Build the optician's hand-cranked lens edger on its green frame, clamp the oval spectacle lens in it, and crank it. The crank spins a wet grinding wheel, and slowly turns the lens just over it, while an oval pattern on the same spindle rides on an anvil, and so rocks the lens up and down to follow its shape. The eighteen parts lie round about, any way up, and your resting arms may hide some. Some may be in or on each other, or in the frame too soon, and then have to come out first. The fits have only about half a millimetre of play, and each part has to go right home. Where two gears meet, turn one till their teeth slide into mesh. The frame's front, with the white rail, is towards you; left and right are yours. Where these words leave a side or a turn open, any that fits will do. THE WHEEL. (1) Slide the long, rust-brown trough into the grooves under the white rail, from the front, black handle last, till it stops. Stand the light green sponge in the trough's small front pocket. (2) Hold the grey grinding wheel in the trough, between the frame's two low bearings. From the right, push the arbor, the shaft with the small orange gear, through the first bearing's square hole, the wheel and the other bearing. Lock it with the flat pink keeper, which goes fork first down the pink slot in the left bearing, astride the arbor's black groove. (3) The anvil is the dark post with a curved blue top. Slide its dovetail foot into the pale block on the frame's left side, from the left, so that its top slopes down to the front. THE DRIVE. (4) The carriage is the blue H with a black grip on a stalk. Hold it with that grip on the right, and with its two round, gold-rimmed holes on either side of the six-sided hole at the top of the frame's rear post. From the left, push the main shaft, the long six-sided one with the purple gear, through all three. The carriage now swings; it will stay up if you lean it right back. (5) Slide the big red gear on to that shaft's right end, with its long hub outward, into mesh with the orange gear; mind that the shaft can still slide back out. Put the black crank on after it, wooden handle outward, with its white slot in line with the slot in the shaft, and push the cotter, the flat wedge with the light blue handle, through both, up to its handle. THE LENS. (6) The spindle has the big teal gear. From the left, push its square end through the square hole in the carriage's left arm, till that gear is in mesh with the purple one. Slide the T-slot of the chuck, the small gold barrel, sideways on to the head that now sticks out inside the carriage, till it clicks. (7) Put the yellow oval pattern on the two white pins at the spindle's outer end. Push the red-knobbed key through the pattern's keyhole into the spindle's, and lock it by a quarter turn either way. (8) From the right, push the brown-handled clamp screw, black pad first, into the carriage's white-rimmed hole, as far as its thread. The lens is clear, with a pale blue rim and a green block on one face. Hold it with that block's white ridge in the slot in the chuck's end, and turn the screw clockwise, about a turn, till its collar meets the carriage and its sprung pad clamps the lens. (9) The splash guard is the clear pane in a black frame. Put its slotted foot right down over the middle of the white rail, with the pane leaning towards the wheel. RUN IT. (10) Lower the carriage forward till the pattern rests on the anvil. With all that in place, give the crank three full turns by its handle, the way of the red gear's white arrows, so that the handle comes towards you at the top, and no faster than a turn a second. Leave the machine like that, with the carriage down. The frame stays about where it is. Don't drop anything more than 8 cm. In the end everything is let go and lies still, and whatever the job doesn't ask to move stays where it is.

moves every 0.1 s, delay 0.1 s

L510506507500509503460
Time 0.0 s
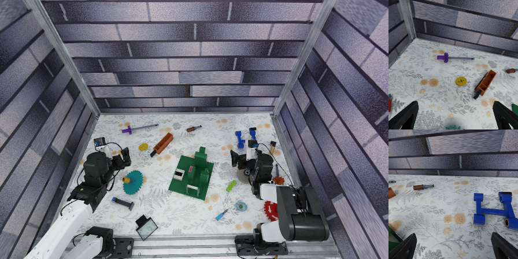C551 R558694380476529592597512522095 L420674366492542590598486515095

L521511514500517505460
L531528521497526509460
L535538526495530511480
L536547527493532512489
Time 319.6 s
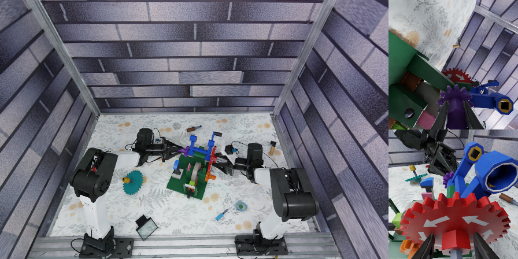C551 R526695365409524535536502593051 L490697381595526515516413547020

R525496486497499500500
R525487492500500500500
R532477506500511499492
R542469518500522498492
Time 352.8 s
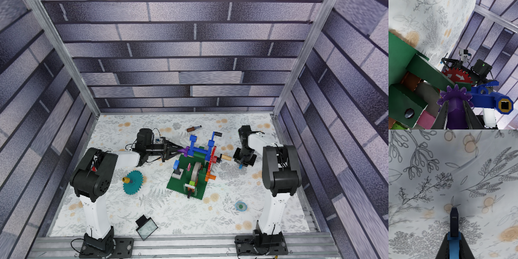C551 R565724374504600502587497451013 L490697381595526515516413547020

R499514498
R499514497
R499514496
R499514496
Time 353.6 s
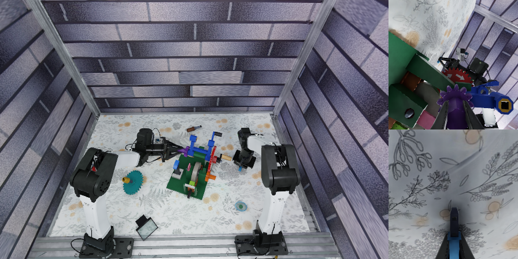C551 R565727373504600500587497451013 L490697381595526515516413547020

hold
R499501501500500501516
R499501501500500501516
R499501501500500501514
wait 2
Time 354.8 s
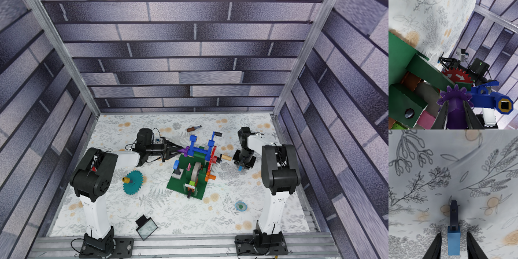C551 R564723373503600502587499450040 L490697381595526515516413547020

R496448517545511501500
R496453515550512501500
R494453517552513501500
R498458515551513499500
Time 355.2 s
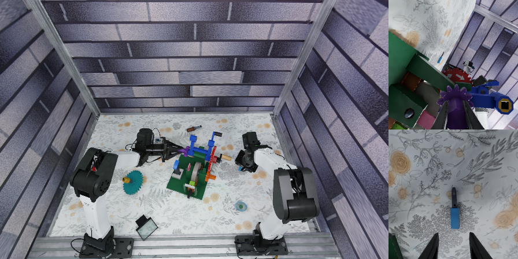C551 R564713369504592539582519446040 L490697381595526515516413547020

R502461511551514497500
R504473507541512484500
R503481504532512472500
R498488507525510470500
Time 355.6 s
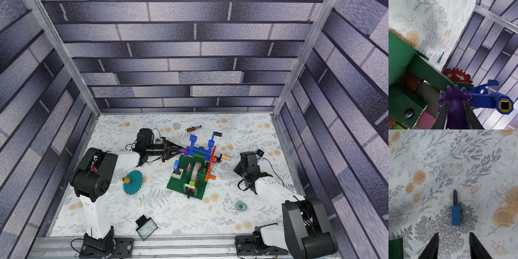C551 R562712365518573566583525450040 L490697381595526515516413547020

R497495505522509472500
R500502502518508476500
R499503501515506480500
R497500502512504485500
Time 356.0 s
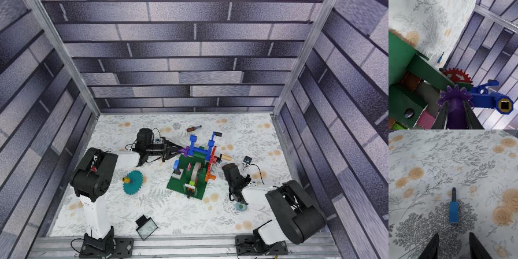C551 R560720362537560571587505451040 L490697381595526515516413547020

R496500502509502489500
R497495503508502494500
R499491504507502497500
R500488505507502499500
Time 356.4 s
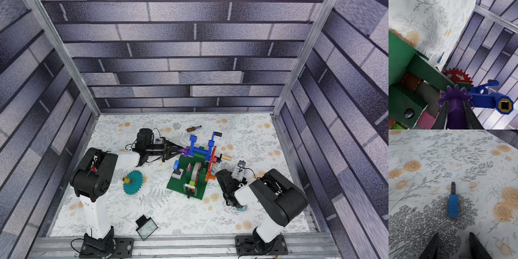C551 R559723361542554573587498451040 L490697381595526515516413547020

R499489505507502500500
R499490504506501500500
R499490503505501500500
R499492502504501500500
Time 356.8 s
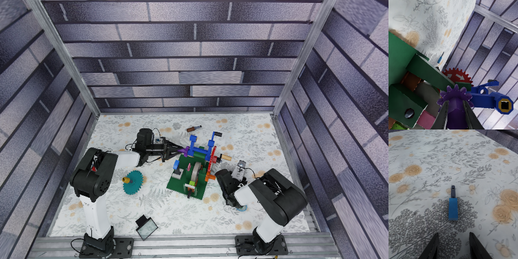C551 R559721362543552574587499450040 L490697381595526515516413547020

R499494502
R499495502
R499496502
R499497501
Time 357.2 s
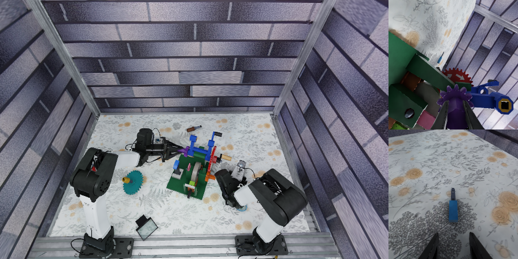C551 R559720362544550575586500450040 L490697381595526515516413547020

R499498501
hold
hold
hold
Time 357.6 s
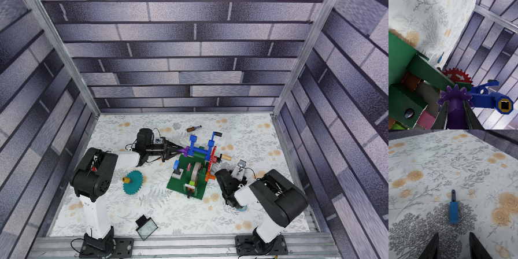C551 R559720363544550575586500450040 L490697381595526515516413547020

R501503508500498501500
R502505516499497502500
R501506515499497502500
R503510515498497502500
R502509516498497502500
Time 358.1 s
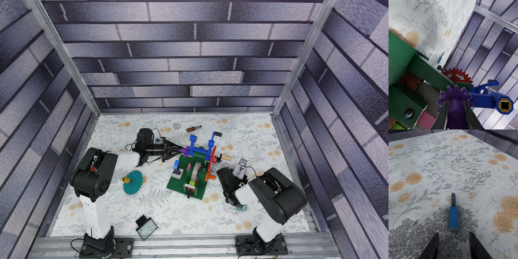C551 R560720365543550576587501450040 L490697381595526515516413547020

R502508515499498502500
R501507515
R500507514
R501508513
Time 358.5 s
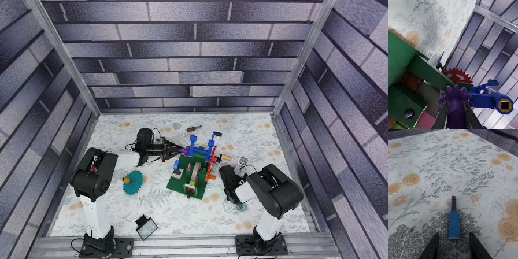C551 R562722368543550575587501450040 L490697381595526515516413547020

R501507511
R501508510499499501500
R501508509498499501500
R503510509
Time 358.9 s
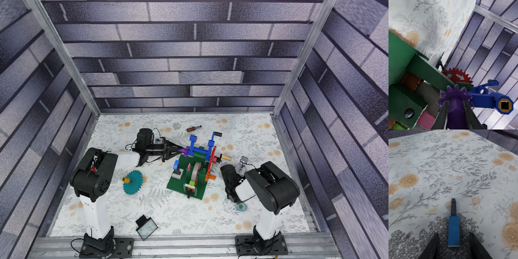C551 R563723370543550575586501450040 L490697381595526515516413547020

R502508507
R500507506
R498505505
R498505505
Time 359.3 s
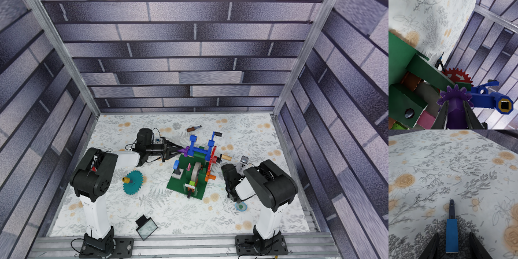C551 R564724370543551575586501449040 L490697381595526515516413547020

R498505504
R499505504
R499505503
R500503502
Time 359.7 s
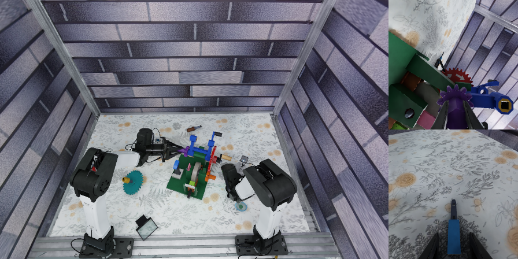C551 R564725371542551575587501450040 L490697381595526515516413547020

R499502501
hold
R500502499
R500502499
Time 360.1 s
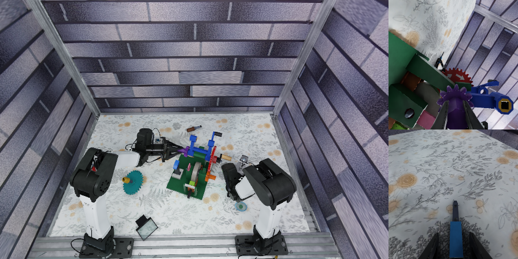C551 R563725372542551575587502451040 L490697381595526515516413547020

R500502499
R500502499
R500502499
R501502499
R501502498
R501502498
R501502498
R501502498
R501502498
R501502498
R501502498
R501501498
R501501498
R501502498
R500502499499501499460
R501501499499501499460
R501501499499501499482
R501502498498500499487
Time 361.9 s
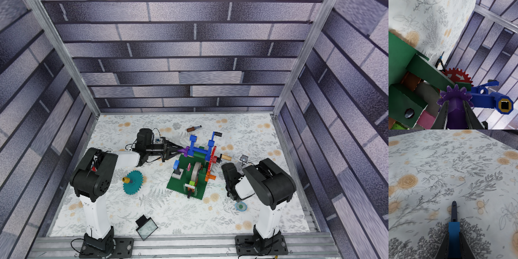C551 R563725372542551575587502450014 L490697381595526515516413547020

R501502498498500499487
R501502498498500499487
R501502498
R501502498
R502497495496500498490
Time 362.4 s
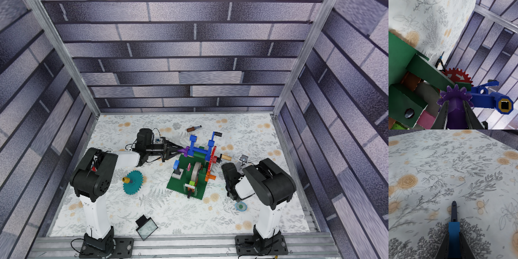C551 R563725372542551575587502450014 L490697381595526515516413547020

R503492492494500497490
R503484493495500498490
R501477496
R498472503503500501490
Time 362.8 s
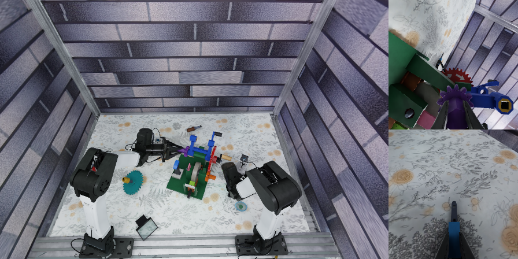C551 R565724369544556570587494451014 L490697381595526515516413547020

R496467511508500503490
R495471513510500503490
R495476513510501503490
R495479513509501503490
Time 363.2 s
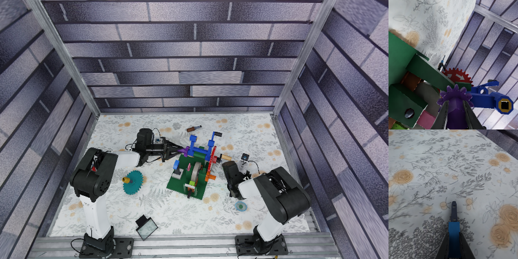C551 R565721368543557570587494451014 L490697381595526515516413547020

R495479514510501503490
R495478515511501503490
R495478515511501504490
R495479514511501504490
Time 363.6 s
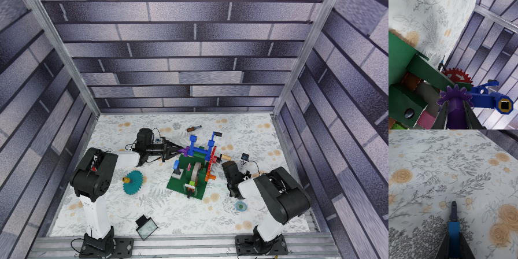C551 R564720369543557570587494451014 L490697381595526515516413547020

R496483511509501503490
R498490507506501502490
R501496503
R502498501
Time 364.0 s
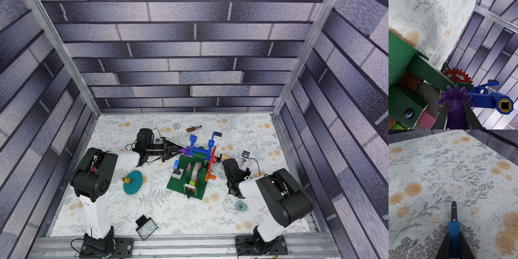C551 R563716372542553574587501450014 L490697381595526515516413547020

hold
hold
hold
R496501484496502500490
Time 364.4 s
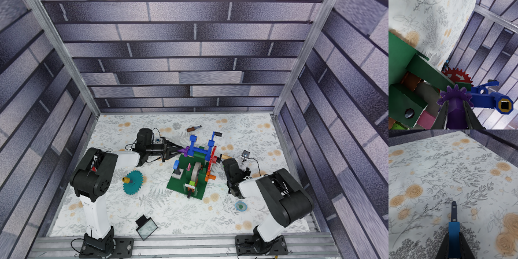C551 R563715372542552574587501450014 L490697381595526515516413547020

R492500469493504502490
R482491455493503504490
R476486447494503505490
R473482445495502505490
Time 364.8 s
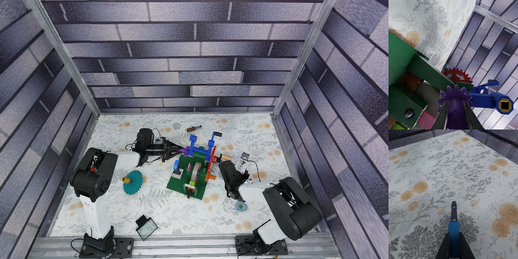C551 R556709364538554575587508450014 L490697381595526515516413547020

R475480446495503504490
R476479447495503504490
R478477448496503504490
R474475452498501503490
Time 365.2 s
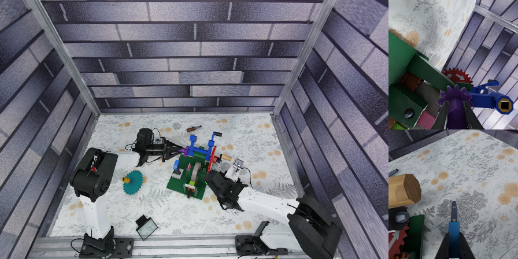C551 R540699350527557577587520455014 L490697381595526515516413547020

R471472457500499503490
R475480472503497494490
R480490486506497485490
R491506500507498475490
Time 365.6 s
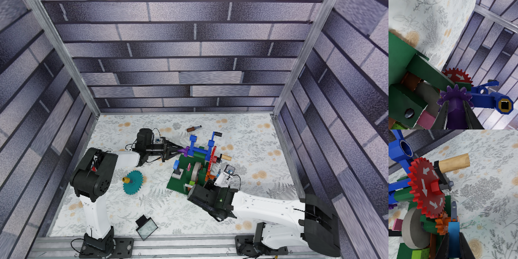C551 R525690341518555581588528461014 L490697381595526515516413547020

R494511508508497471490
R498511512507497474490
R499509512505496477490
R501505512503497484490
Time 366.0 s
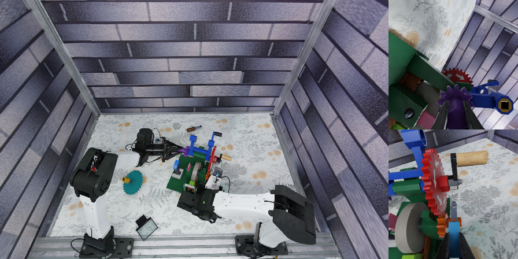C551 R522694343527546585593511465014 L490697381595526515516413547020

R503503513501498488490
R509503512500499490490
R514504511499500490490
R513506505498500490490
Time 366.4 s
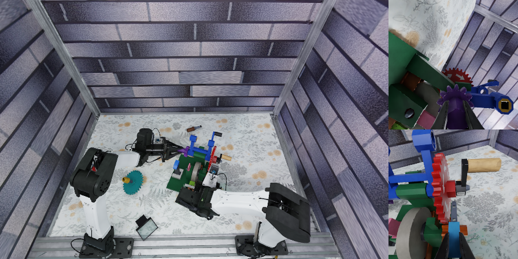C551 R521694347527543586593510466014 L490697381595526515516413547020

R512506501498500491490
R510505498498499491490
R510505498498499492490
R510505497498499492490
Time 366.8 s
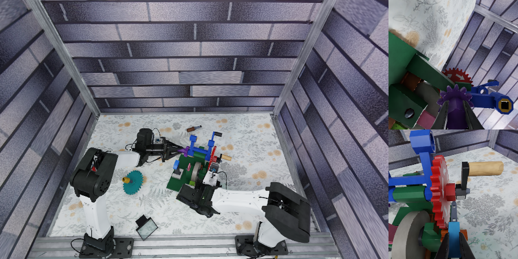C551 R522694348528543586594509466014 L490697381595526515516413547020

R511505497498500492490
R510504498498500493490
R508502498499500494490
R506502499499500496490
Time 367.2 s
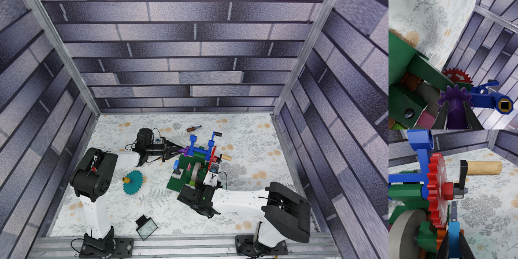C551 R523695348529543586594504466014 L490697381595526515516413547020

R503501499
hold
hold
hold
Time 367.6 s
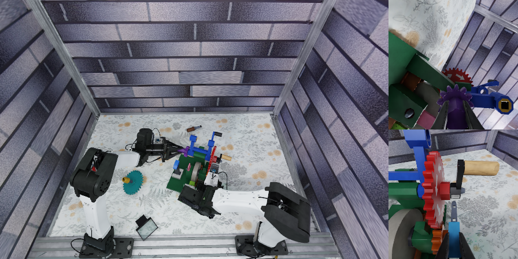C551 R524695348530542585594502466014 L490697381595526515516413547020

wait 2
R499499502
R499499503502500501490
R500499504
R501499504
R501500504
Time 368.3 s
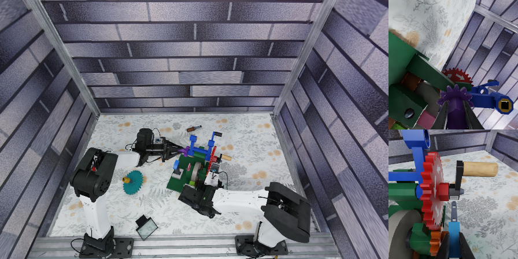C551 R525696348531542586594501466014 L490697381595526515516413547020

R501500504502500501490
R500500503
R499499502
R498499501
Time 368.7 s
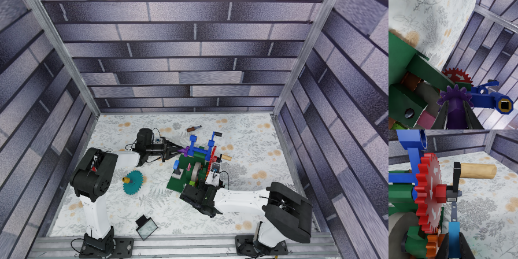C551 R526696349531541586594500466014 L490697381595526515516413547020

R497499501
R497499501
R497499501
R498499501
hold
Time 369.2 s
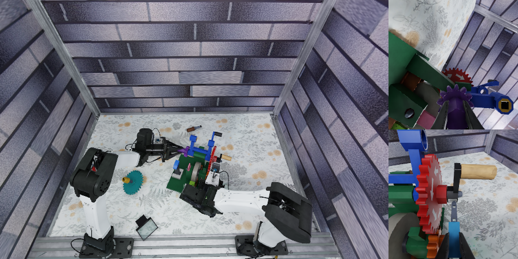C551 R526695349531540586594501466014 L490697381595526515516413547020

hold
hold
hold
hold
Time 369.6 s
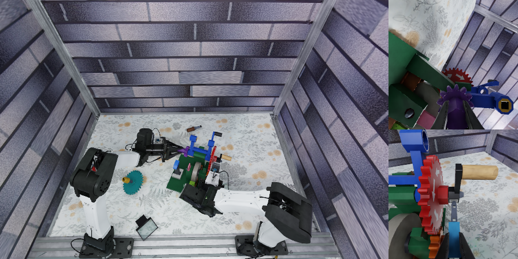C551 R525695349530540586594502466014 L490697381595526515516413547020

R499501500
R499501499
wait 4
R499501501
R499500502501500501490
R500500503
R500500503
R501501503
R501500503
R500499503
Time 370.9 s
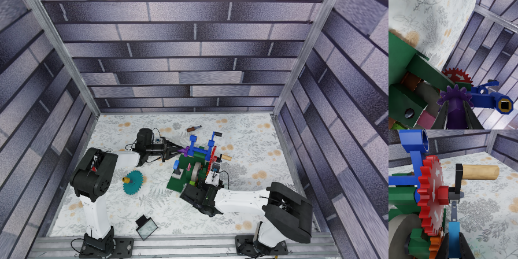C551 R526696350530540587594503466014 L490697381595526515516413547020

R500499504
R500499505
R501499506
R501500506
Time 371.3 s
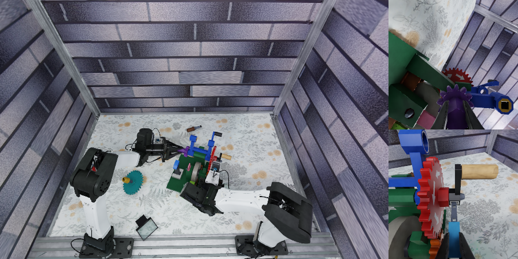C551 R526695351531539587594503466014 L490697381595526515516413547020

R500499506
R500499506
R500499506
R500499506
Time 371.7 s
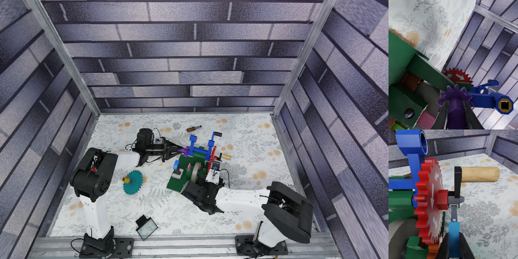C551 R526696352531539587594502466014 L490697381595526515516413547020

R500499507
R499498507
R499498507
R499498507
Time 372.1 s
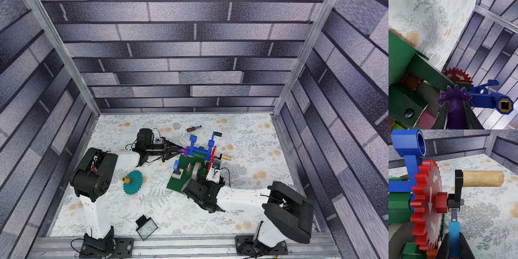C551 R527696354531539587594501466014 L490697381595526515516413547020

R499498508
R499498508
R499498508
R499498508
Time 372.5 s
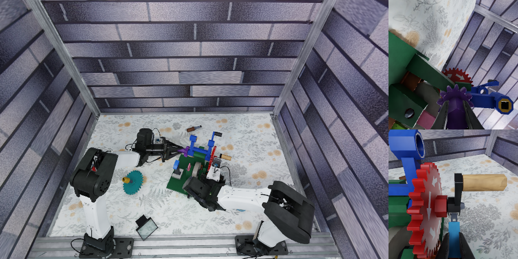C551 R528696355532539586594501465014 L490697381595526515516413547020

R499498508500499503490
R499498508500499503490
R500498508500499503490
R501497508501500503490
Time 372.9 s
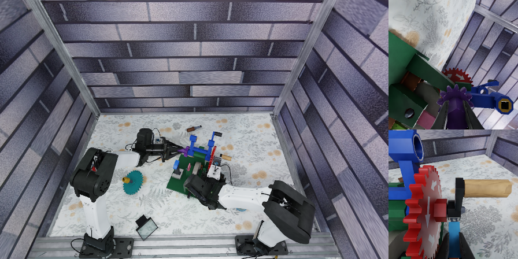C551 R528696357532539586594501465014 L490697381595526515516413547020

R502497507
R502497506
R501497504
R501497504
